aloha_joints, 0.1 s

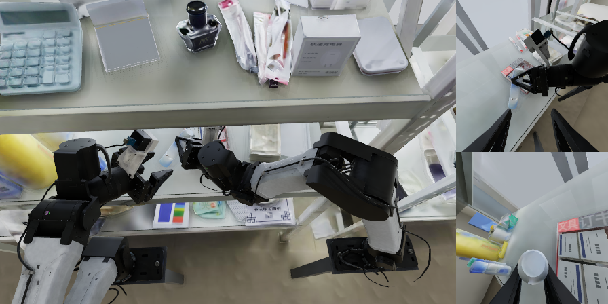R joints 64 121 61 42 23 52, 298 156 100, 73 62 -28, 30 -66 -69, 31. L joints -4 33 30 -39 34 26, 198 200 174, 57 -60 -56, -73 -69 1, 63. Camera -66 55 763, 44 -2 -90, -5 -100 0
[-0.073, 0.575, 0.516, -0.679, 0.599, 0.460, 0.66, 1.122, 2.117, 1.066, 0.740, 0.401, 0.916, 0.33]

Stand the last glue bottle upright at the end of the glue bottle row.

[-0.086, 0.673, 0.538, -0.683, 0.768, 0.617, 0.66, 1.163, 1.859, 0.874, 0.757, 0.427, 1.056, 0.00]
